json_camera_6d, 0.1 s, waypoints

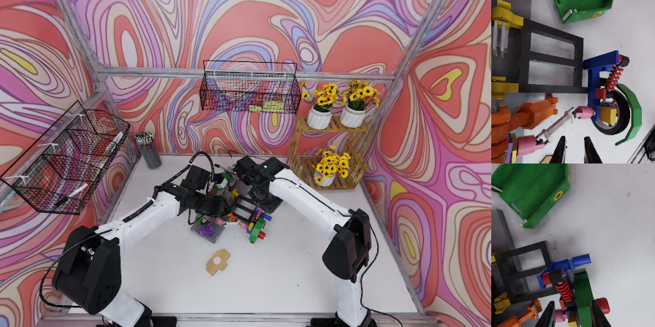R 75 142 766, 15 43 89, 70 58 -41, 28. L -67 169 775, 61 36 71, 78 -9 -62, 14. Camera 818, 2 -70 -72
{"right": {"position": [0.075, 0.142, 0.766], "rotation": [0.693, -0.688, 0.216, 0.704, 0.583, -0.406], "gripper": 0.028}, "left": {"position": [-0.067, 0.169, 0.775], "rotation": [0.162, -0.927, 0.338, 0.778, -0.090, -0.621], "gripper": 0.014}}

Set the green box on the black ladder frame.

{"right": {"position": [0.080, 0.140, 0.793], "rotation": [0.824, -0.499, 0.269, 0.564, 0.671, -0.482], "gripper": 0.028}, "left": {"position": [-0.067, 0.170, 0.775], "rotation": [0.158, -0.929, 0.334, 0.771, -0.095, -0.630], "gripper": 0.015}}
